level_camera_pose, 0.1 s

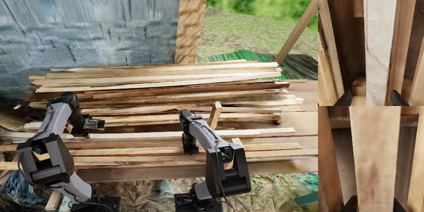R 158 743 353, 13 99 1, 3 0 -100, 42. L -361 670 419, 9 99 13, 3 13 -99, 53. Camera 807, 0 75 66, 100 0 0
R540686338513599501503500400042 L410668355509599513503513401053

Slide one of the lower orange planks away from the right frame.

R540685338514599500503499400026 L410667355509599513503513401052
